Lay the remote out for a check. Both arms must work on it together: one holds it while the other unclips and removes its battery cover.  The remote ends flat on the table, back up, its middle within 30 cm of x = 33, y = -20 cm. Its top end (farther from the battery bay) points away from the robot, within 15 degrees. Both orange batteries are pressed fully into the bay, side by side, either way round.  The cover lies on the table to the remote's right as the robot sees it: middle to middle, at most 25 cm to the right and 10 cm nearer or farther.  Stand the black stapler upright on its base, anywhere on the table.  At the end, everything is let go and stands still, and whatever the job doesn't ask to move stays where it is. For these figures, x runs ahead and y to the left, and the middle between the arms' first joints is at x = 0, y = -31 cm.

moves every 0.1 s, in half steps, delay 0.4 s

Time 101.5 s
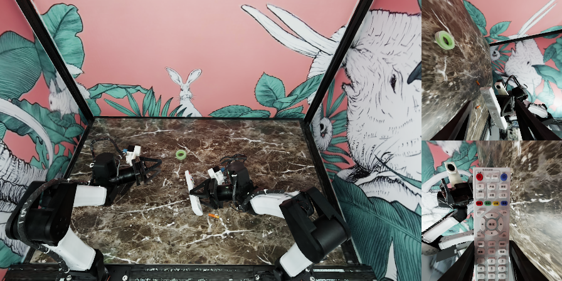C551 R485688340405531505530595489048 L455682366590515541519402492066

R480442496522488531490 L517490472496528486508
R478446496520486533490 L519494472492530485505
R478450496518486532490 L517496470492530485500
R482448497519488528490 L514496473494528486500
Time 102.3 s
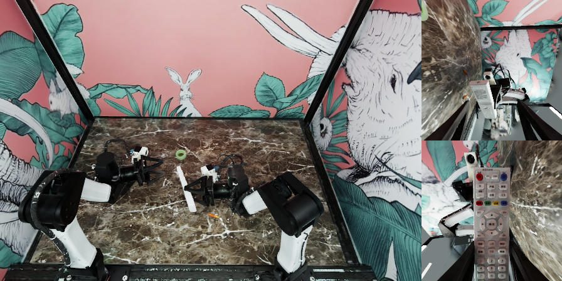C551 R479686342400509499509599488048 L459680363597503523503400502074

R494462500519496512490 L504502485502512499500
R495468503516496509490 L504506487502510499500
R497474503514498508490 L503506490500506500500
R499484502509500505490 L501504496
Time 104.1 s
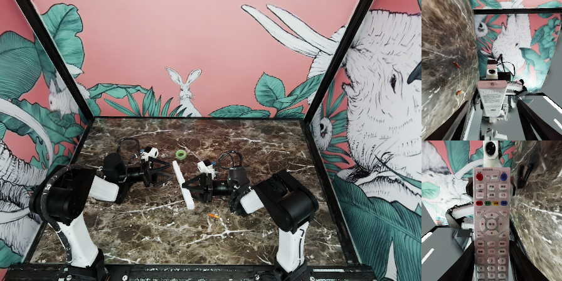C551 R478679341400500496500600499048 L466679359599500512500400500074

L517504513500494500500
L513504514500492500500
L507504512500492500500
L502498513500494500500
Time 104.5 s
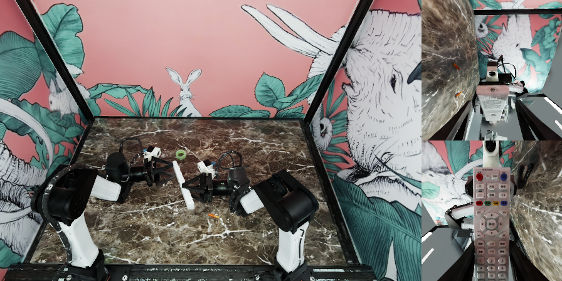C551 R478679341400500496500600499048 L469679360599501512501400500068

L499498510
L499498510
L500500508
L500500508
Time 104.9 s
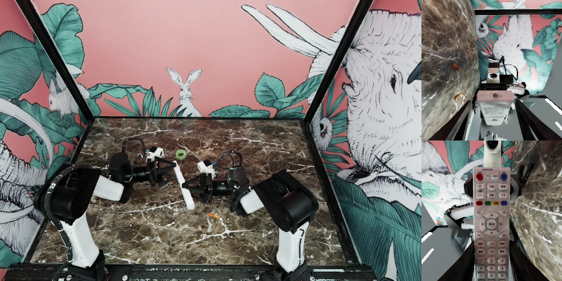C551 R478679341400500496500600499048 L471680360599501513501400501068

L498500508
L498500506
hold
hold
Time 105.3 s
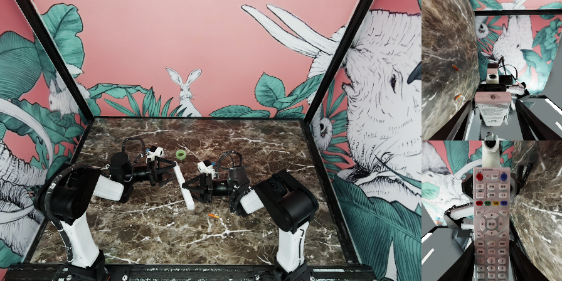C551 R478679341400500496500600498048 L471679361599501513501400500068

hold
hold
hold
hold
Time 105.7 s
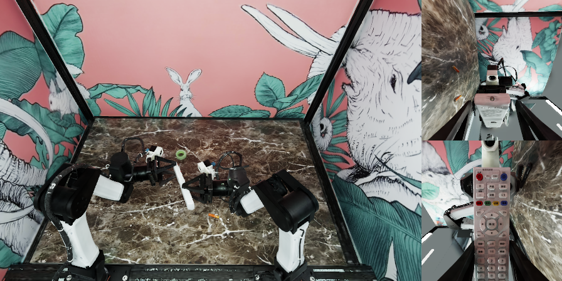C551 R478679341400500496500600498048 L471679361599501515501400500068

L500502500500498500500
L501502498500498500491
L500502500500498500491
L499502498500500500482
L499502498500500500482
L499502496501500498482
L501502496501500498484
L499502496500500500491
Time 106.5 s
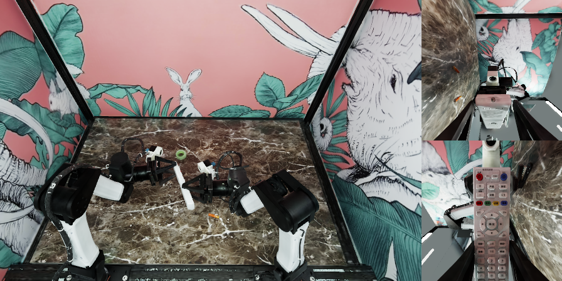C551 R478679341400500496500600498048 L471680362599501515501400501054

L499498498502500501491
R501498502502500501524 L499498498502500501491
R501498502500500500524
R499498502502500501517
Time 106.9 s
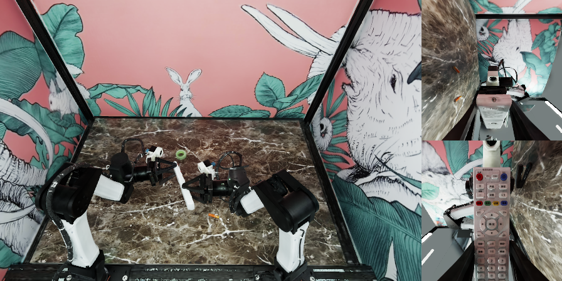C551 R478679341400500496500600498048 L471680362599501516500400502048

L500496500
L500494500
L500494500
R518500503 L500496500
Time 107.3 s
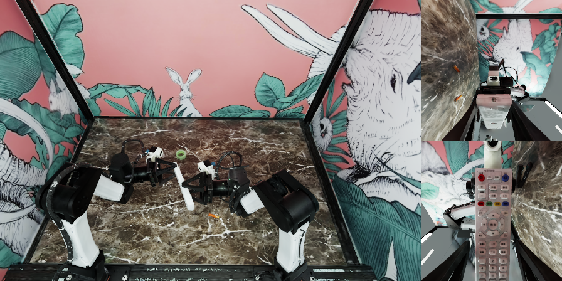C551 R478679341400500496500600498071 L471681361599501516501400502048

R536500504 L500496500
R559502505 L498502499497500510490
R574504503505498497500 L496510499492500519490
R559506497516490494500 L494522498487500532490
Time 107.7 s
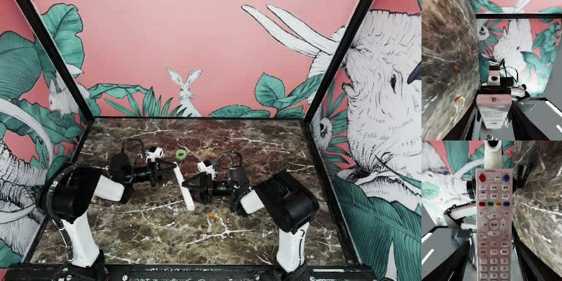C551 R478679341400500496500600498071 L471680361599501516501400501048

R538508490525484493500 L494538500479500542490
R515516484531476488500 L492554498473500550490
R502522486532474484500 L490568491467500555490
R499522489537472482505 L487574482464502558490
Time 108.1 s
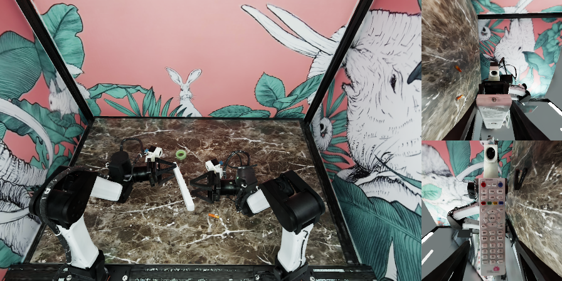C551 R488678343400500498500600502071 L470679361598507516507400501048

R500528487537472482505 L484572475462502558490
R501536482533472480505 L483566474465502556490
R505544474529472479500 L481562474467502557490
R506544466527470479500 L482560476467502557490
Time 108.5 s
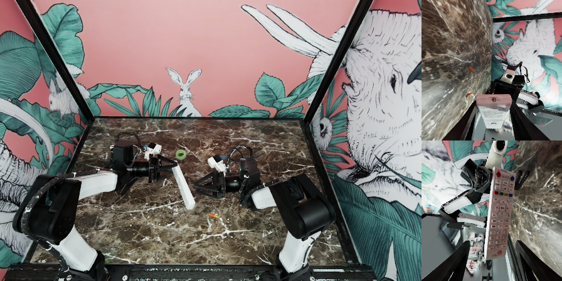C551 R488677343401507489504597524073 L469684363593531517530405509048

R504542464527470479500 L482562476465502556490
R504546464528472477500 L480566477462500558490
R505550462526472474500 L476566474462498558490
R506548464526472474505 L476564476462498558490
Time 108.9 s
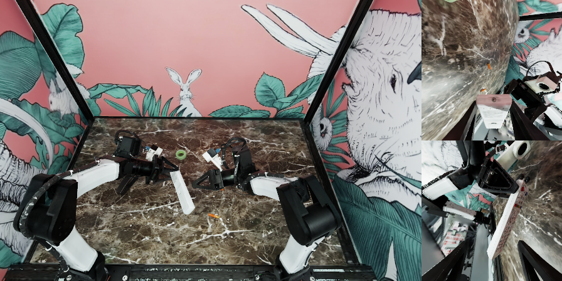C551 R487677344404518481507587550078 L468689362581557512554418518048

R505542468528472475505 L474560476462498558490
R506540471528474477505 L474560476462496558490
R506538471528474477500 L470560473462496558490
R506538473528474477500 L469566470462494558490
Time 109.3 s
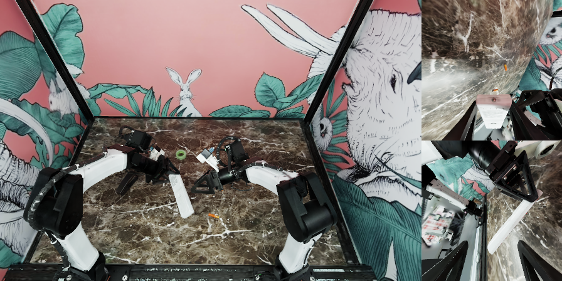C551 R486680342409532475506572569080 L466695361563577504574438526048

R503536476528474475500 L467570470462492560490
R503538476528474475500 L465576469461492562490
R501540475528476475500 L464578467463490562490
R497546474528476475505 L466558467469490547490
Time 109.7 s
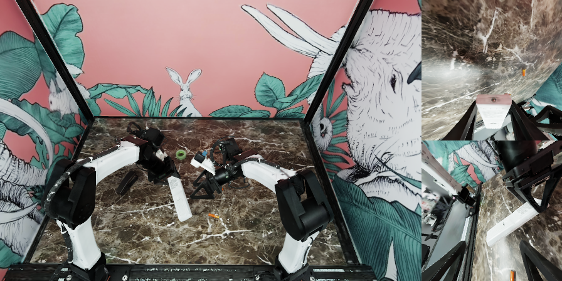C551 R486682341415545473501553585085 L465701361542591495587461530048

R493546473530476475505 L468536468476490533490
R489548472531476478500 L473520471479492521490
R484550475533478478500 L480516477481492515490
R481556474535478479500 L483524478480492513490
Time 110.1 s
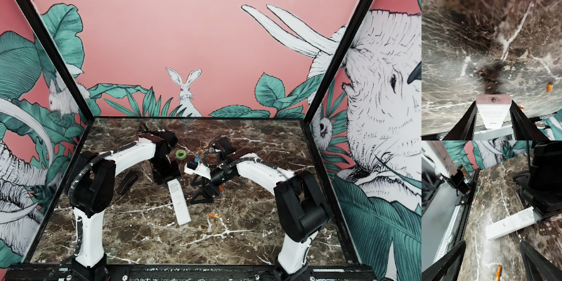C551 R484686339423558474493533594087 L464711360519597486593487533048

R477564470537480480500 L484532477478492512490
R480564469535482481500 L484536475478494512490
R482558476532484482500 L484534475478494512490
R486548485527488485500 L486528477480494511490
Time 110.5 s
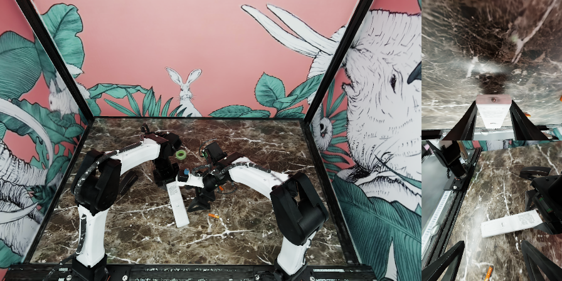C551 R480691335432569477482514597089 L463712360514598485594492534048

R493536494518494489500 L486526477482494511490
R498536491512496489500 L486524477483494510490
R501538488508498488500 L486524477483494510490
R501540484505496489500 L486524477483494510490
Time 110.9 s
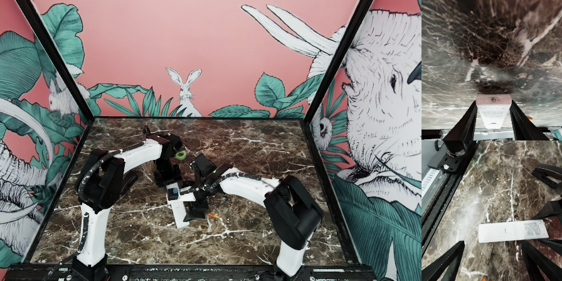C551 R475698331439577485471496596089 L463714359513597482594494534048

R499540481503496488500 L486524477483494510490
R501540482503496488500 L487520480485494508490
R503542482503496488500 L489512486490496507490
R503546482502496486500 L492508491494498505490
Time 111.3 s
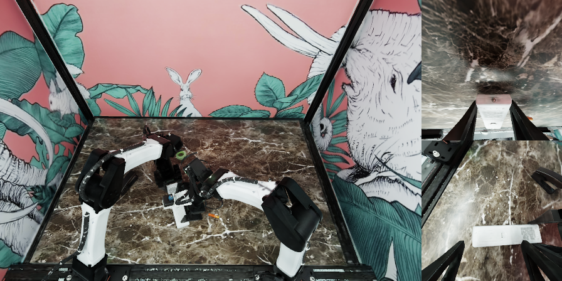C551 R473700331440580491468487594089 L463715359513597481594495535048

R507542483498498487500 L492508491494498505490
R510538486495500488500 L492506491
R512534489493502490500 L492506491
R514532487491502489500 L492506491
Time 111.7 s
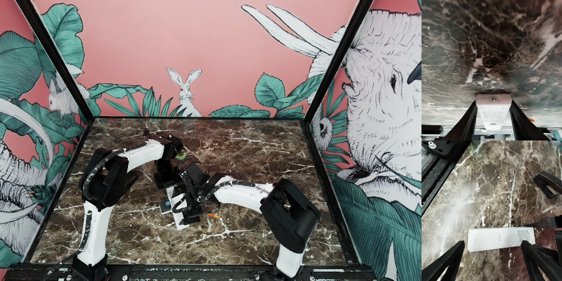C551 R471702330441581494465481592089 L462717357511596476593498537048

R513532485491502489500 L492506493
R513532485490502491500 L493506494
R513530485490502491500 L493506494
R512522489492502493500 L495506496
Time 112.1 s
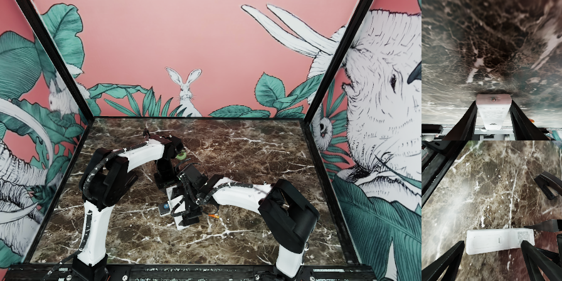C551 R471702330442581496464479591089 L462717357511596476593499537048

R506508493495502496500 L497506497
R504502495 L497506497
R504502495 L497506497
R503500497 L497506497
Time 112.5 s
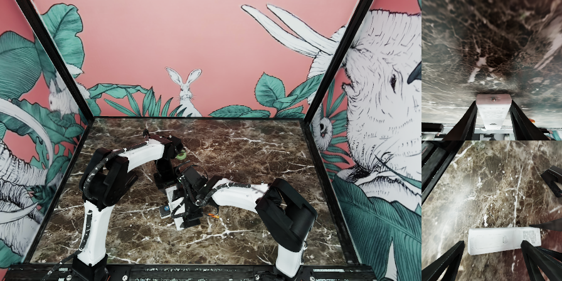C551 R472706329445583494463483591089 L462717357510596475593500537048

R503500497 L497506497
L497506497
L497506497
L497506497
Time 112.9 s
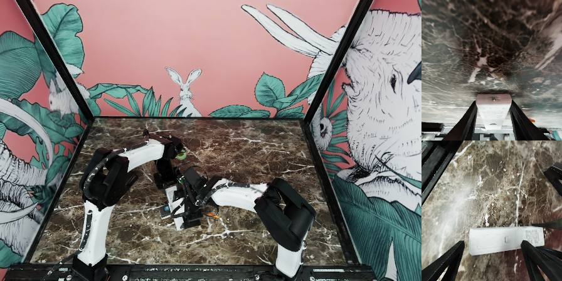C551 R472706328445583493464484592089 L462717357510596475593500537048

L497506497
R500506500498500499500 L501506498503502503490
R501514502497500497500 L502506501505502504490
R503524503493500496500 L502506501505502504490
R505530504493500494500 L502506501505502504490
R503524505493500496500 L502506501505502504490
R500516506 L499506502505502504490
R498512508496500499500 L499506502505502504490
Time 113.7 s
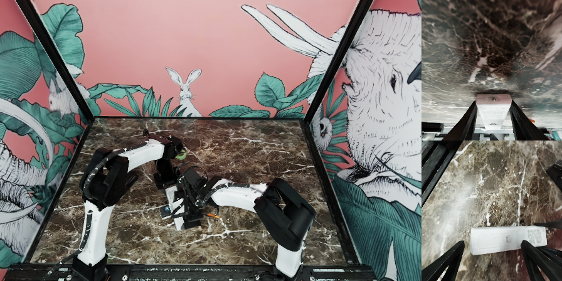C551 R473708328447584492464486592089 L462717357510596475593500538048

R496510507 L499506502505502504490
R495512509 L499506502505502504490
R493510508498500501500 L499506502505502504490
R493508510 L499506502
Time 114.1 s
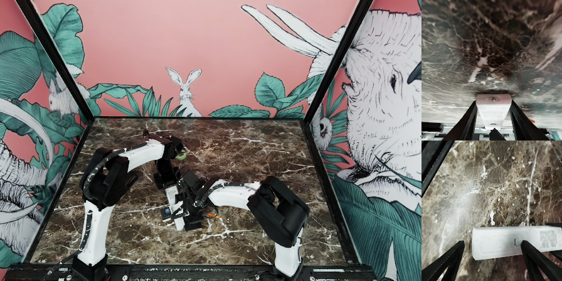C551 R474712327450586489463490592089 L462717357510596475593500538048

R493508510 L499506502
R493508510 L502506501
R493506510 L502506501
R495506511 L502506501
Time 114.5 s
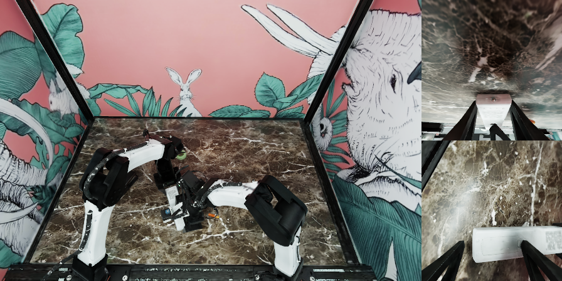C551 R474714327451586488463491593089 L462717357509596475593501538048

R495506511 L502506501
R495506511 L502506501
R496506507 L502506501
R496504505 L502506501
L502506501
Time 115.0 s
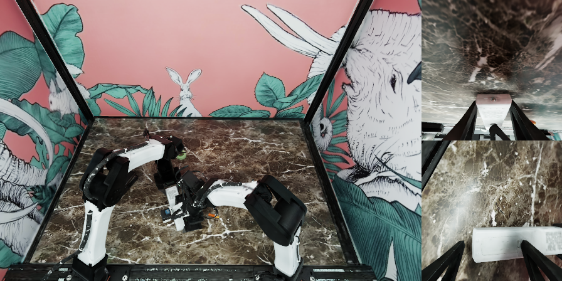C551 R473714327450586488463491593089 L462717357509597476593501537048

L502506501
L502506501
L502506501
L502506501
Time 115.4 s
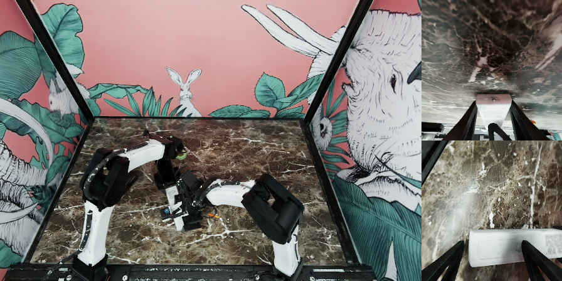C551 R473715328450586488463492592089 L462717357509597476593501537048

R502500501499500498495 L502506501
R502500501499500498495 L502506501
R502500499499500498494 L502506501
R505500497 L502506501
R505500497 L502506501
R505502497 L502506501
R505502497 L502506501
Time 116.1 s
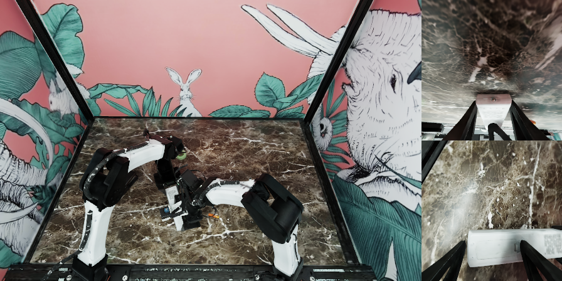C551 R472715328450586488463492593084 L462717357509597476593501537048

R505502497 L502506501
R503500497499500498495 L502506501
R503500497499500498495 L502506501
R503502497501502498491 L502506501
R503502497500500500491 L502506501
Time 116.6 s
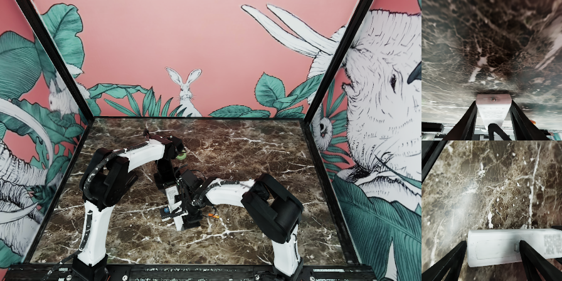C551 R472715328450586488463492592082 L462717357509597476593501537048

R503502497500502500495 L502506501
R502502499501502498495 L502506501
R503500497504500501495 L502506501
R502498499508502502506 L502506501
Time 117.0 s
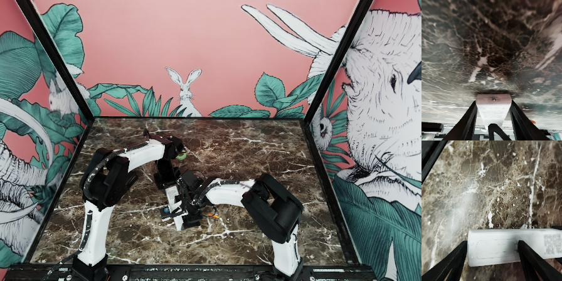C551 R472715328450586487463492592077 L462717357509597476593501537048

R504496499515502504500 L502506501
R504492499521502506500 L502506501
R504492499526502505500 L502506501
R504490499526502505500 L502506501
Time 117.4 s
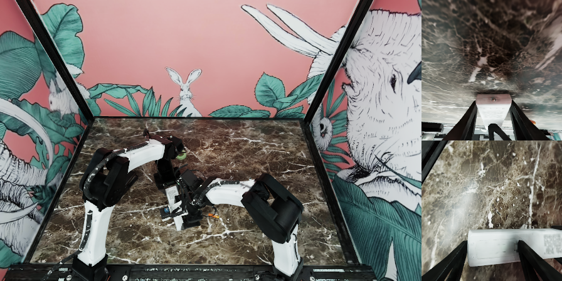C551 R472714328449585488463491592077 L462717357509597476593501537048

R502490499527502506500 L502506501
R501488498529500506500 L501506502
R500490500524500503500 L501506502
R498494499516498501500 L501506502
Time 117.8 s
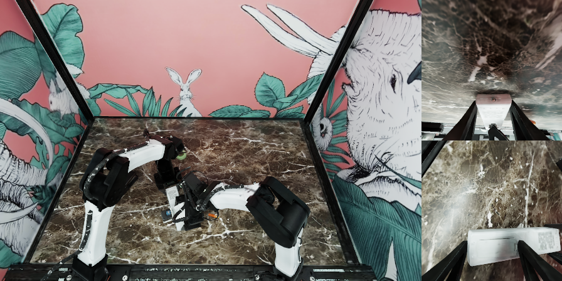C551 R473713328445584496464481592078 L462717357509597475593501538048

R498496501511498499500 L499506502
R498496499508498500500 L499506502
R500498500504498499500 L499506502
R502500499499498498500 L499506502
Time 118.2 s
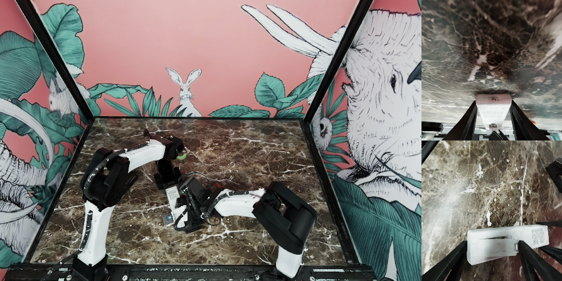C551 R473713328443582504466473590078 L462717356509597475593501538048

R502500499499498498509 L499506502
L499506502
L499506502
L499506502
L499506502
R502500499499498498514 L499506502
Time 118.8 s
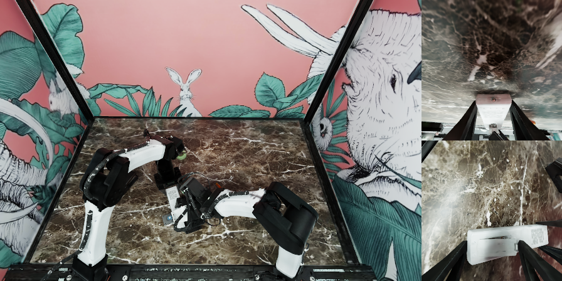C551 R473713328443582504466472590079 L462717356509597475593501538048

R502500499499498498514 L499506502
R500498500500500500508 L499506502
R492494506 L499506502
R490494505 L499506502
R491494504 L499506502
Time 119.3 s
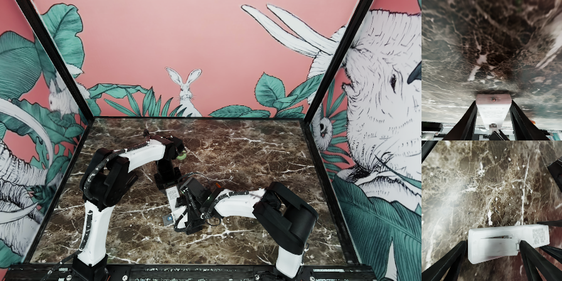C551 R474713327445584503464474590092 L462717356509597475592501538048

R491494504 L499506502
R491494504 L499506502
R491494504 L499506502
R491494504 L499506502
R491494504 L499506502
R493494504 L499506502
R493494504 L499506502
R493494504 L499506502
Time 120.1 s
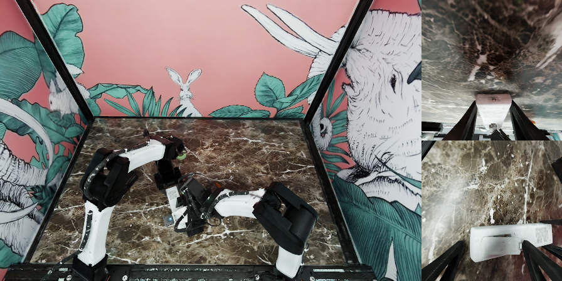C551 R475713327446584503465474590092 L462717356509597475592501538048

R493494504 L499506502
R493494502 L499506502
R493496502 L499506502
R496496501 L499506502
R498498501 L499506502
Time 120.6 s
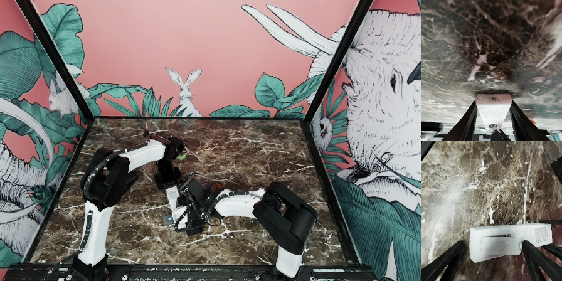C551 R474713327445584503465474590092 L462717356509597475592501538048

L499506502
L499506502
L499506502
R502480499503500503500 L499506502
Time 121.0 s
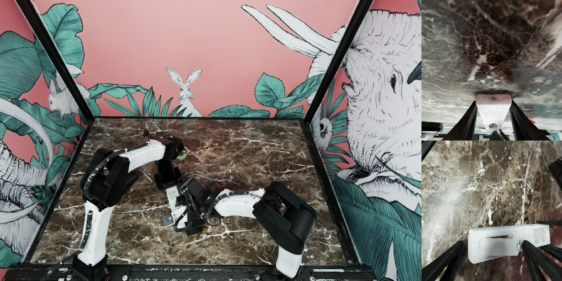C551 R474713327444583503465473590092 L462717356509597475592501538048

R503460497506500508500 L499506502
R505442497509500513500 L499506502
R508428494511500518500 L499506502
R513450491507500512500 L499506502
R514478489 L499506504
R512500495498510499500 L499506502
R511506497494520498500 L499506502
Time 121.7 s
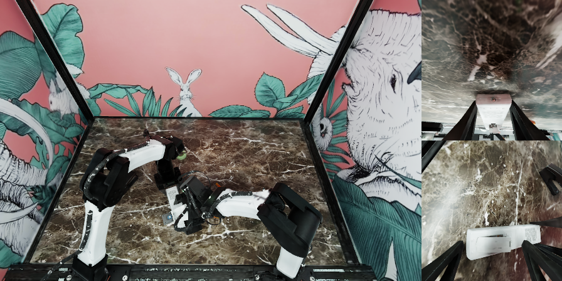C551 R473706328439579507467467589092 L462717356509597475592501538048

R510506501490534499500 L499506502
R507504504489544501500 L499506502
R505502506489550503495 L499506502
R505500510489554503495 L499506502
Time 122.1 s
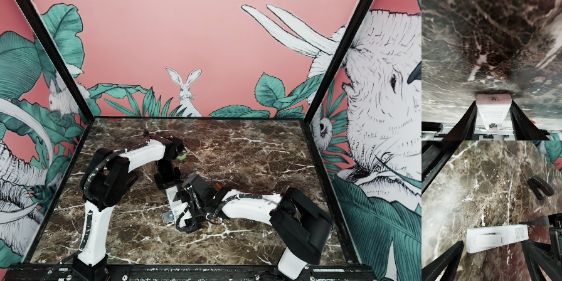C551 R473703328437577508470467589092 L462717356509597475592501538048

R506496514488558505494 L499506502
R506494516490558505500 L499506502
R508494517490560505500 L499506502
R508496515490560505500 L499506502
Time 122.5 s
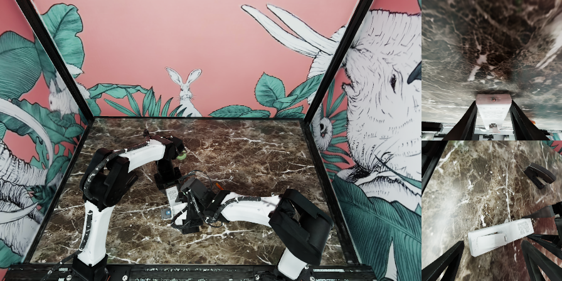C551 R473704328440578514488474596088 L462717356509597475592501538048

R508496517491560504500 L499506502
R507496519490560505495 L499506502
R505496520491560504495 L499506504
R504498522489560503492 L499506502
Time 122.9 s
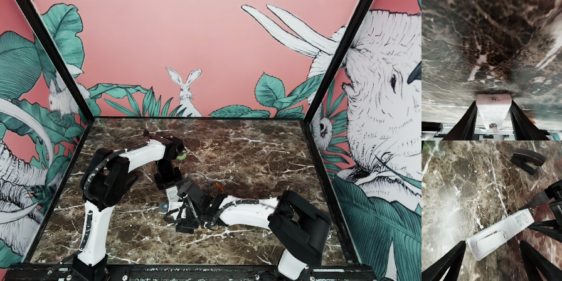C551 R472704329443579524514481597085 L462717356509597475592501538048

R505500520489560503491 L499506502
R511506518487560500491 L499506502
R514508515488560499491 L499506502
R514508517488560499492 L499506502
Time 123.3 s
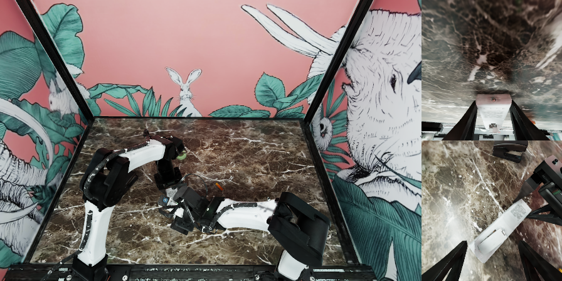C551 R471704330448579532539488591078 L462717356509597475592501538048

R514508515488560499491 L499506502
R516508515488560499492 L499506502
R518508516488560497491 L499506502
R519508514488560497492 L499506502
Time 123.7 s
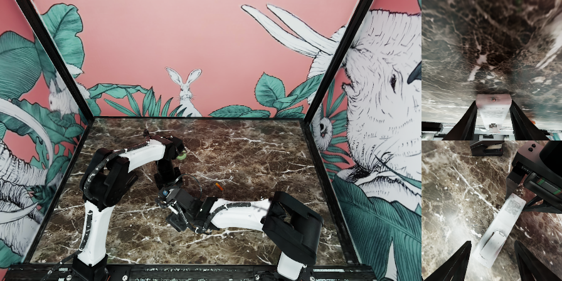C551 R470704332455581538561497579064 L462717356509597475592501538048

R519508512488560497491 L499506502
R522510511489558495492 L499506502
R524508509493544494500 L499506502
R526506505498528491500 L499506502
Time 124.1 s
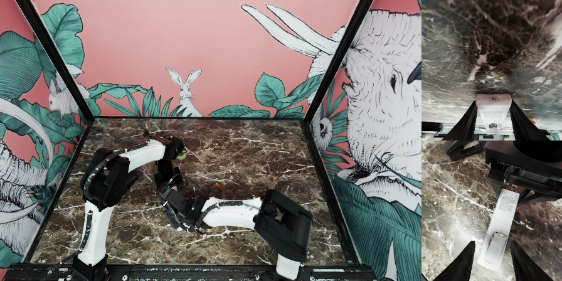C551 R469705334464583542580504560051 L462717356509597475592501538048

R526512503501516488500 L499506502
R522518504504510487500 L499506502
R519522506504506485500 L499506502
R520522504504506485500 L499506502
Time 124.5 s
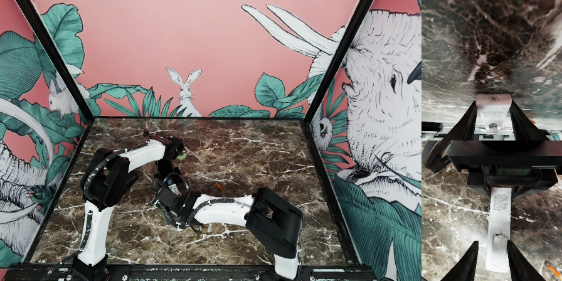C551 R469706335472586543591509541044 L462717356509597475592501538048

R517518505506504485500 L499506502
R515514506506504487500 L499506502
R515514506506502487500 L499506502
R515514504506502487500 L499506502
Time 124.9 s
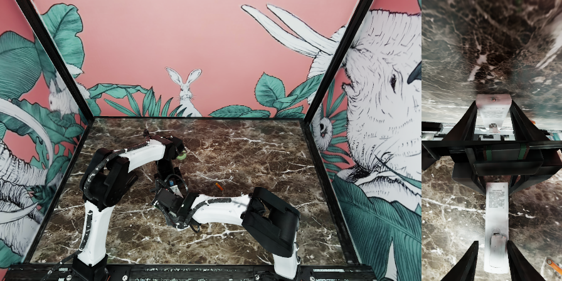C551 R470709334475588541592508539044 L462717356509597475592501538048

R515512504506502487500 L499506502
R515508504507502490500 L499506502
R515502504507502490500 L499506502
R515500504507502492500 L499506502
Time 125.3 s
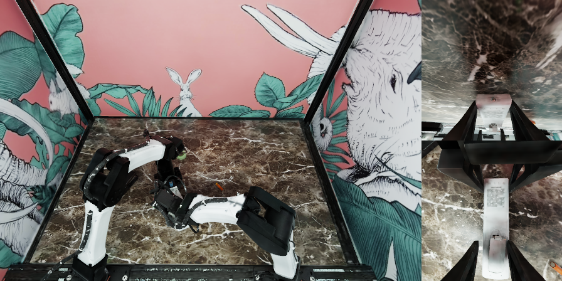C551 R470712334477589541592506538044 L462717356509597475592501538048

R515500504507502492500 L499506502
R515500504507502490500 L499506502
R513500504507502492500 L499506502
R512500503506502493500 L499506502
